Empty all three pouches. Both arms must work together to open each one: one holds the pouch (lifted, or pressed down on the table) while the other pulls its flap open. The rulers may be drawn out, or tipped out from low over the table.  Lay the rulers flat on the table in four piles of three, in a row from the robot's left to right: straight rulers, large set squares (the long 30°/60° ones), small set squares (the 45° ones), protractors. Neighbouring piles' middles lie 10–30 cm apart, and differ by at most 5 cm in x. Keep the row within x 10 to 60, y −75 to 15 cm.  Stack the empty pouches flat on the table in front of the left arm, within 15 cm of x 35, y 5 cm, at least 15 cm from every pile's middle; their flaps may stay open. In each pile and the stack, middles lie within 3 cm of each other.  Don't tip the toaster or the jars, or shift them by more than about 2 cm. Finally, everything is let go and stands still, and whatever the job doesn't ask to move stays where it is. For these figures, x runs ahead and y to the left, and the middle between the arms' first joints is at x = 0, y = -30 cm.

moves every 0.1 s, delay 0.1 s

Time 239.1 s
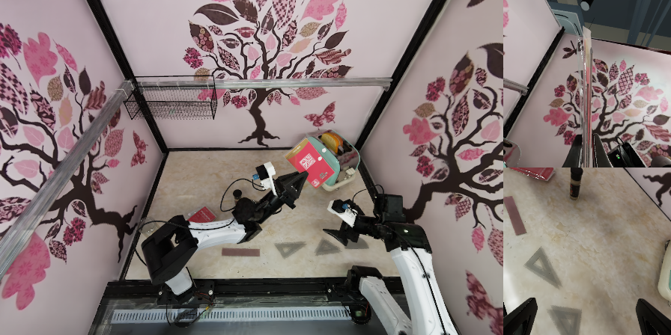C550 R564667333443564552554482582091 L536614341570441541527469409009

R528488517489526503500 L501498500555450530500
R529488518490527503500 L502499500555450530500
R529488518491527503500 L502499500555450530500
R521491513494520503500 L502499500540463521500
R520492512495519502500 L502499500537466519500
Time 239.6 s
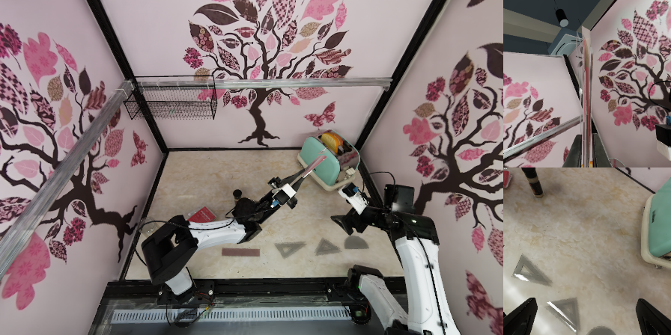C550 R574663339457569559577494563091 L537615341570440539570544444009

R519492512496518502500 L502499500535468518500
R520490513497518502500 L502499500533469517500
R519490512498517501500 L502499500529472515500
R517490511499515501500 L502499500524477512500
R514490511501513500500 L502499501520481509500
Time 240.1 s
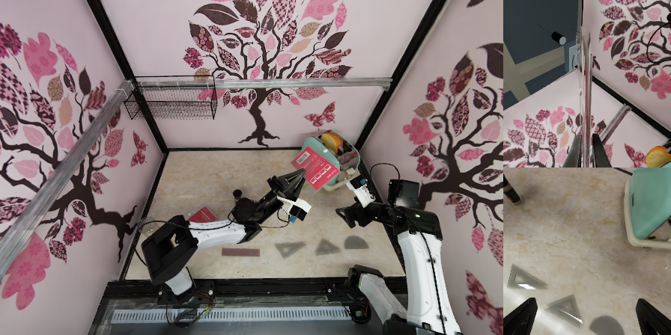C550 R580661342467572561588500548091 L537616342571440538566575495009

R514490511501511500500 L502499501516483508500
R513490511501511500500 L502499500515485507500
R513489512502510500500 L502499500514486506500
R513490511502510500500 L502499501512487505500
R510490509503507499500 L502499501508491503500
